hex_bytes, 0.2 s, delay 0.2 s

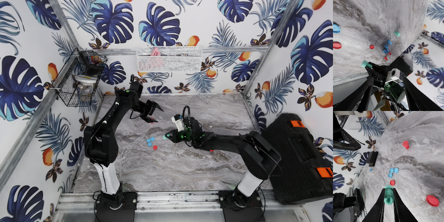R -6 756 439, -81 49 33, 59 63 52, 17. L -55 661 508, 72 69 8, 49 -58 66, 65. Camera 881, -1 77 63, 100 2 0

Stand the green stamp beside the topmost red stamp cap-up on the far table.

8D98257208B292A935E627988238B67617136F14AC
